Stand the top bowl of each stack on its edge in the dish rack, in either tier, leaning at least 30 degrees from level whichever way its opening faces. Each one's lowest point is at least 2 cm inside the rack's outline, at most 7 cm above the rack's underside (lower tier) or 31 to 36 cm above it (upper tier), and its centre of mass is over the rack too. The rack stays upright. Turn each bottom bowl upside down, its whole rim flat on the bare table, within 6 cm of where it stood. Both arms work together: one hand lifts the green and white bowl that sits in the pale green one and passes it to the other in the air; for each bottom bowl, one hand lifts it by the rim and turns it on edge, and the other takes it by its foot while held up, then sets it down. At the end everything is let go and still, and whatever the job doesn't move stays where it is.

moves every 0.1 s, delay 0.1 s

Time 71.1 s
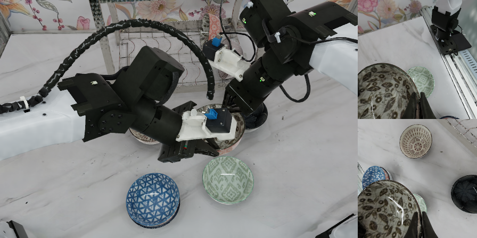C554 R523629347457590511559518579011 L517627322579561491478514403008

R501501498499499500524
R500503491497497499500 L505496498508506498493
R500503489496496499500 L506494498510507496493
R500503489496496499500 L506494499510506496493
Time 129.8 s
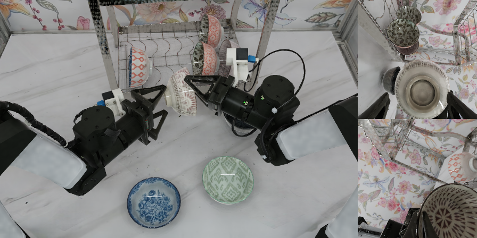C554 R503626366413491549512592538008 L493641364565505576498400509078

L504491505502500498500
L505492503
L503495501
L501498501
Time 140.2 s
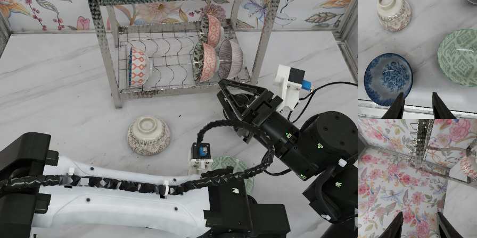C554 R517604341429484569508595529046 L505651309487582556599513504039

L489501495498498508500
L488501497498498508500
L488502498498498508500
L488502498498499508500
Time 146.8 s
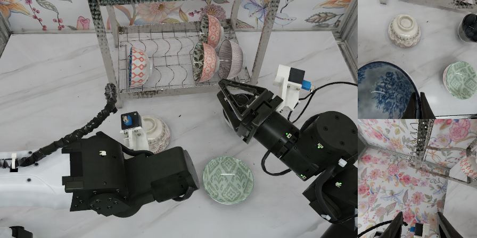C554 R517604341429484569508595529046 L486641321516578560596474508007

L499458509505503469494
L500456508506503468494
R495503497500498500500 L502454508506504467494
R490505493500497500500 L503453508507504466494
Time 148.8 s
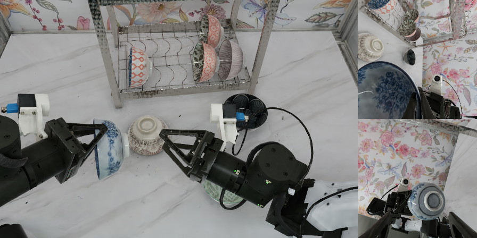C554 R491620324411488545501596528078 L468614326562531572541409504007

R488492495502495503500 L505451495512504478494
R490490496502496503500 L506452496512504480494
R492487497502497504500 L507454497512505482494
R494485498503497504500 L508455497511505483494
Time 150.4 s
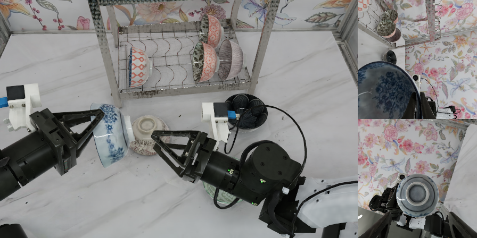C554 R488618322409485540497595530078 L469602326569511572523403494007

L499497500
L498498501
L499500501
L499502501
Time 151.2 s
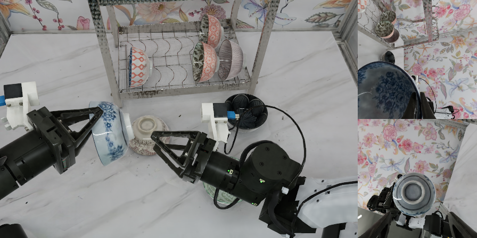C554 R488618322409485540497595530078 L469601326568510572522403493007

L500502500
L500502500
L500502500
R497497502501499500500 L500502500
R494495503501498500500 L500502500
R489492506501497499500 L500502500
R484493507500495497500 L500502500
R482498508500495495500 L500502500
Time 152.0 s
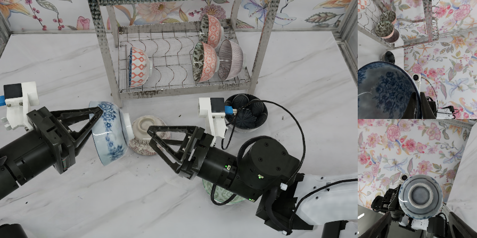C554 R486614323409482538495595531078 L469601326568510573522403493007

R483505507499495494500
R485511505498496494500
R487512505498496494500
R491510504499497496500
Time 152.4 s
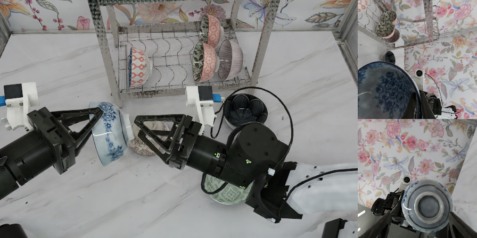C554 R481611325408484535495595531078 L469601326568511572522403493007

R491508504499498497500
R491509504499498497500
R490508504499499497500
R491507503499499497500
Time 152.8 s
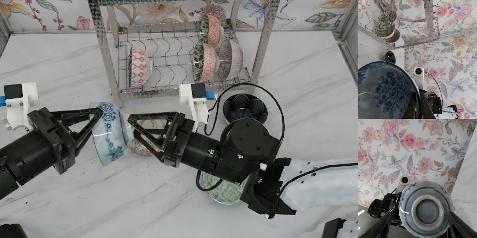C554 R479611325407485534496595531078 L469601326568511572523403493007

R494508502
R496508503
R497510503
R497510503
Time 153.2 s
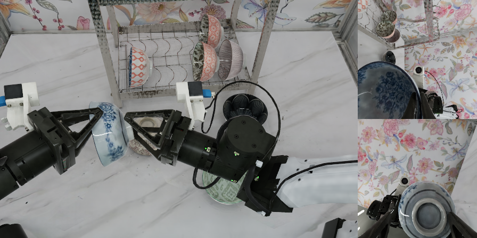C554 R477611326407485534496595531078 L469601326568511572523403493007

R498509502
R498508502
R498507502
R499505501
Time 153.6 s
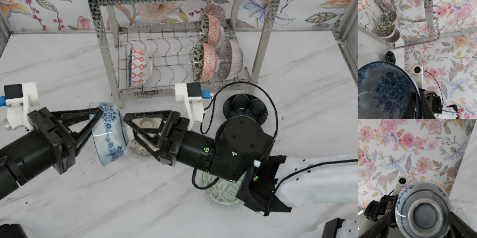C554 R477612326407487534497595530078 L469601326568511572523403493007

R499502500
hold
hold
R500499500501500500460
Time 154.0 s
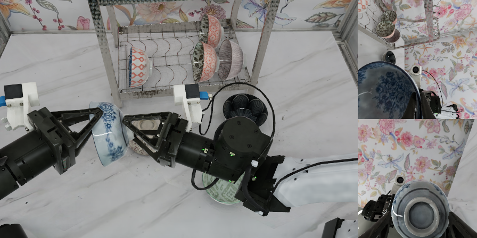C554 R477613326406488533498595530078 L469601326568511572523403493007

R500499500501500500460
R500498500501500501460
R500498498501499501460 L502501499
R500498498501499501460 L502501499
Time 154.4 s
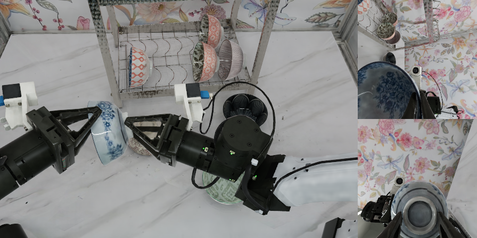C554 R477614327407488534499596529049 L469601326567511574523403493007

R500498498501499501460 L502501499
R500498498 L502501499
R500498499 L502501499
R500498499
R500498499 L502501499
R500498498 L502501499
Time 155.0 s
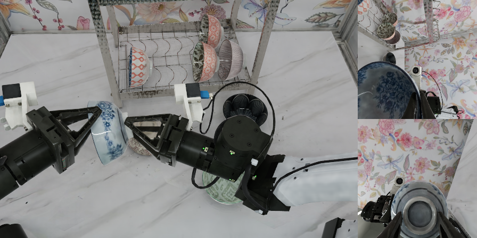C554 R477614327407488534499596530049 L468601326567511574523403493007

R500498498 L502501499
R500498499
R500498499
R500498498
R500498499
R500498499
R500499498
R500499498
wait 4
L501501499500501500540
L501501499500501500540
L499503501499500501527
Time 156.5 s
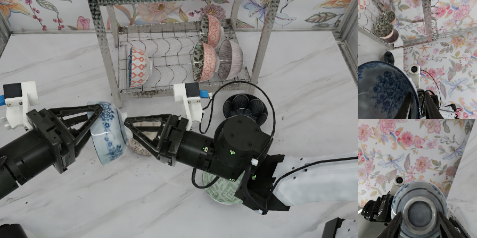C554 R476613326406488532498595531049 L470600325569509572521403492032

R503499504499503501490 L494507505499496503500
R503498506499504501490 L494508506499496503500
R503498505499504501490 L494508505499496503500
R503502504500503498490 L489508502499496503500
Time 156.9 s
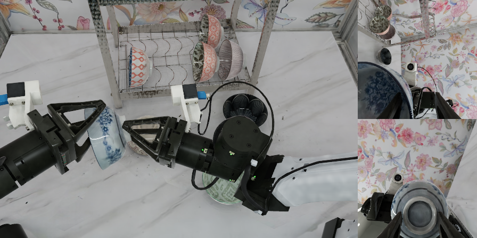C554 R476614325405488530498595531049 L471599324571508570519402491046

R503505502501502495490 L484507498499497503500
R502512498503501489490 L474506497500495501500
R502519495505501483490 L467504496502494500500
R503524492506501478490 L468506508504490498500
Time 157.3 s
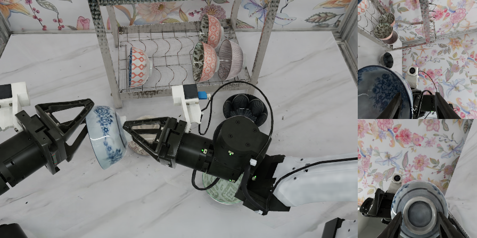C554 R476615326405491531502595533049 L464599325566506575519402492046

R502528491507500474490 L473509519506488498500
R502529492507500474490 L483512530506489497500
R502527495507501475490 L489504535509490496500
R502520496506501479490 L493494534511492495500
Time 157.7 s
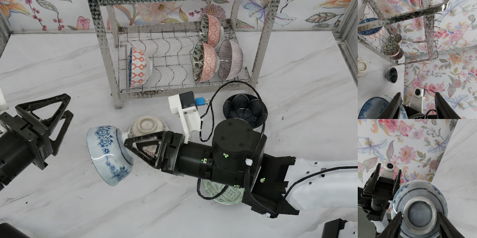C554 R477624322405510530522589539049 L454605333552504585518402493046

R503515497506501481490 L494491536512492494500
R504512497507500481490 L492489538513490493500
R504510497507500482490 L491488537514490493500
R505512496507500480490 L488487538515489493500
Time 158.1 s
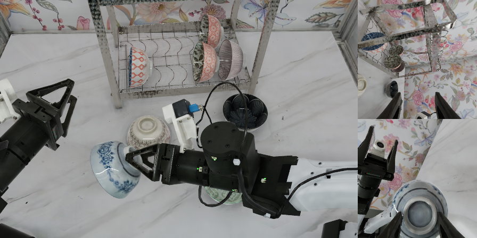C554 R478631320409527531539581544049 L452609346544500590517402492046

R506515495508500477490 L485485539516487492500
R508518494508499475490 L486481529515489492500
R510519494509499474490 L488477518515492493500
R512522495509500472490 L490473505514495494500
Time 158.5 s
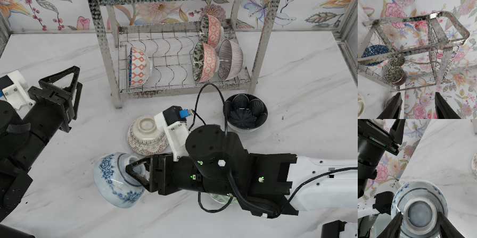C554 R479636318415543531553568551049 L450614359535496594516402490046

R513525495509500471490 L491473500512496495500
R514527496508500470490 L494483498507497497500
R516530497508500469490 L495490499504497498500
R518530497508500469490 L495493499503498498500
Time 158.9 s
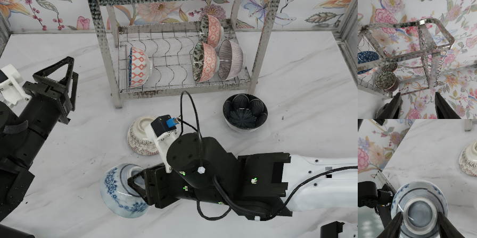C554 R481642315426558533565549558049 L449609360533487594513402482046

R519529497508500469490 L496493499503498498500
R519529498509500469490 L497495499502499499500
R520529499509501468490 L497497499
R520530500508501470490 L498499499
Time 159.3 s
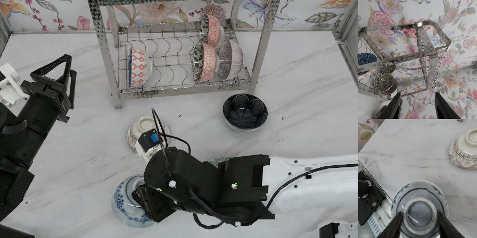C554 R483650312442572537573527563049 L448607360531485594512403480046

R521528502507501474490
R521523504506502478490
R519518505505502483490 L500502501
R515514504504502487490
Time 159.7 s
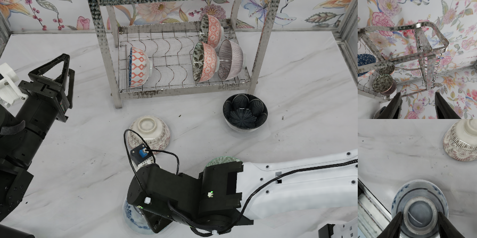C554 R485658311456580540575509565049 L448607359531484594512403480046

R513511504504502489490
R513512503503502490490 L501502500
R512512503503502491490 L501502500
R512512504502502492490
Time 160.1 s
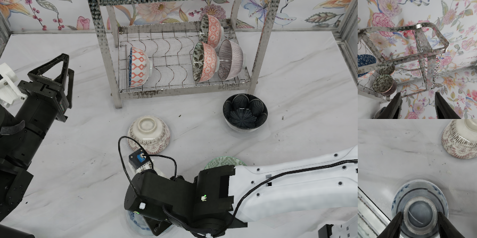C554 R485661312459581541576505565049 L448607360530484594512403480046

R512513504502502492490
R513513503502502492490
R514512503502502492490
R516511503502502492490
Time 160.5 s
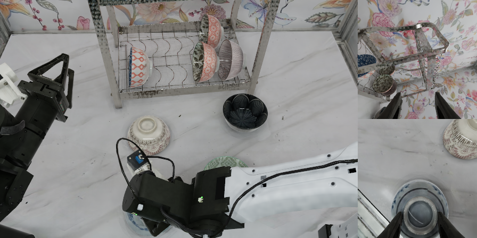C554 R484662312459581542576505565049 L448607360530484594512403480046

R516510503502502492490
R517511503502502491490
R517510503502502491490
R516510502501502491490
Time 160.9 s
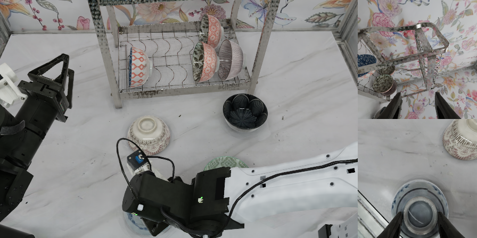C554 R484662312459581543576504565049 L448607360530484594512403480046

R515509501500501492490
R512507500500501494490
R508504500500501496490
R504502500
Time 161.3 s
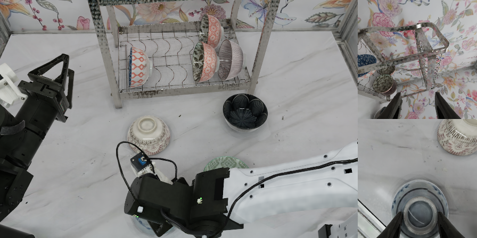C554 R488664313465583544577499564049 L448607360530484594512403480046

hold
hold
R498499499
R498499499
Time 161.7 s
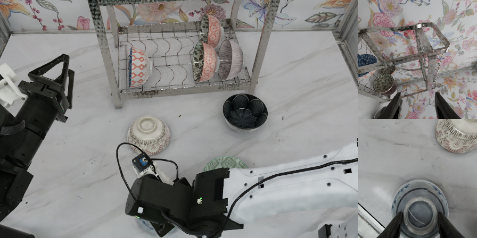C554 R489664312467583544577497564049 L448607360531485594512403480046

R498499500
R498499500
R498499500
R498499500
R498498500
R498498500
R498498501
R498498501
R498498500
R498498500
R498498500
R498498500500500501521
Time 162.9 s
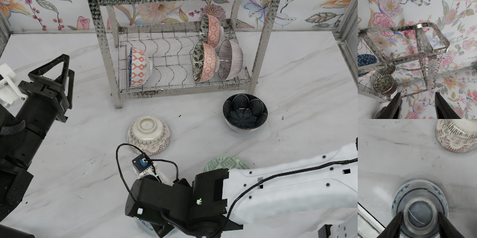C554 R489665312467583544577497564049 L448607360531485594512403480046

R498497500500500501521
R498492500500500501518
R500488499
R510482499499500497500
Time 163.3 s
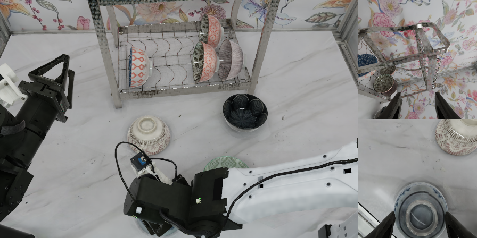C554 R488663313465582545577498564068 L448607360531485594512403480046

R521476498500501494500
R537477499500502491485
R548482499500503489485
R554491499500504486492
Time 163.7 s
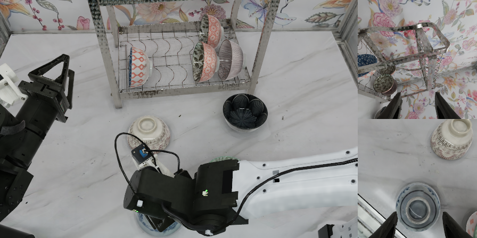C554 R490655313467582546578496563058 L448607360531485594512403480046

R555500499500504485488
R553506498500504485488
R550510498499503485493
R546511498499503486500
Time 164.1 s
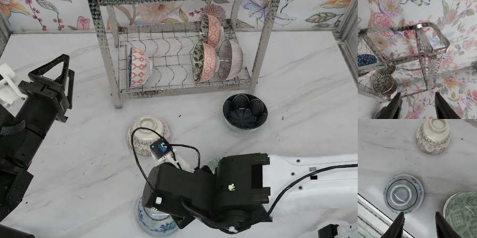C554 R501651313473583549579490560043 L448607360531485594512403480046

R540510499499503488500
R535510498499502489500
R532510498499502490500
R530510498499502490500
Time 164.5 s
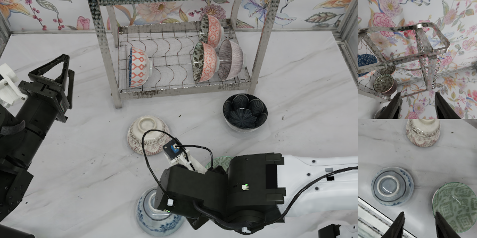C554 R508650313479584550579485559042 L448607360531485594512403480046

R529510499499502490500
R528509498499502490500
R528509498499502491500
R526509498498502491500
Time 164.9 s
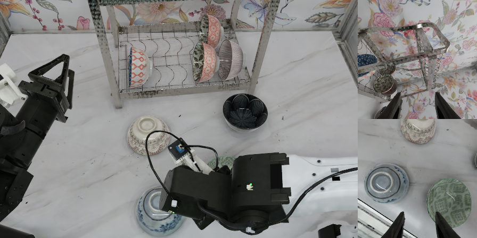C554 R511650313482585550580482558042 L448607360531485594512403480046

R523510498498502492500
R520510498498502493500
R519510499498501493500
R518510499499501493500
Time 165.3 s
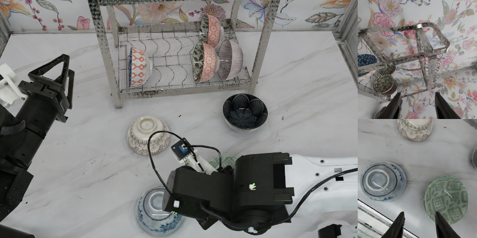C554 R512650313484585550580481557042 L448607360531485594512403480046

R518509499499501494500
R516508499499501494500
R510504499499501497500
R505502500
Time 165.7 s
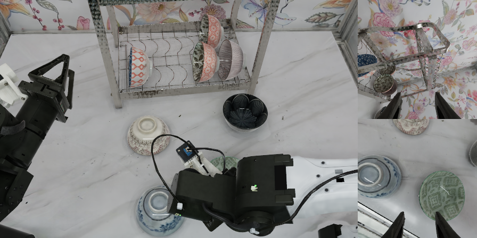C554 R516652313488586550579478557042 L448607360531485594512403480046

R502501499
hold
hold
hold
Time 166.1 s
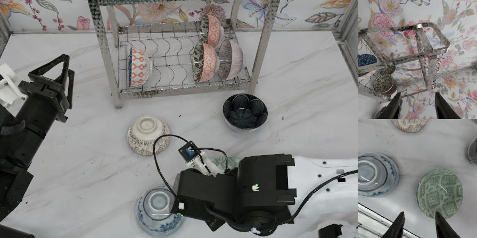C554 R517652313489586550579477556042 L448607360531485594512403480046

hold
R498503501
R497506502
R495511504500499501500
R491515506500498502500
R489518508500498503500
R486519508500497503500
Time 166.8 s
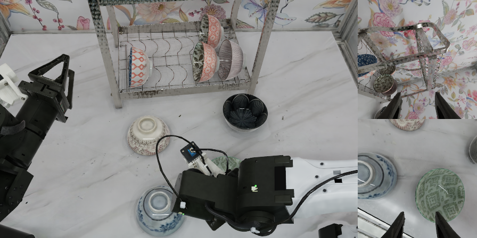C554 R518655314490586550580477555042 L448607360531485594512403480046

R486519507500497503500
R486517506500497503500
R488516505499497502500
R490514505499497502500
